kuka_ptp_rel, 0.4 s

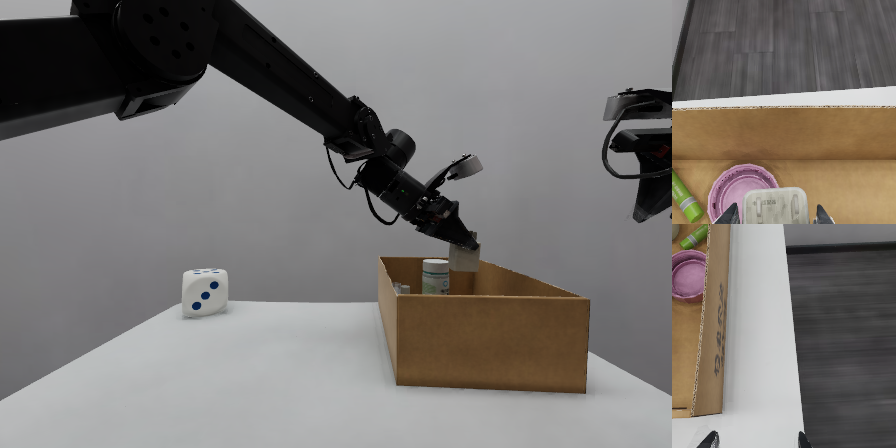R joints -9 44 33 -38 -4 -5, 241 -335 196, 64 -5 -77, -8 -100 0, 27. L joints -43 148 135 -36 36 39, 391 -208 153, -5 -79 -61, -100 8 -2, 27. Camera -37 -12 194, 100 1 -3, 1 -100 -1

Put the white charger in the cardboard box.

R: GRIP(27.4)
L: PTP_REL {A1 -2.76, A2 7.10, A3 -3.13, A4 11.88, A5 -1.76, A6 -3.01}
L: GRIP(0.0)
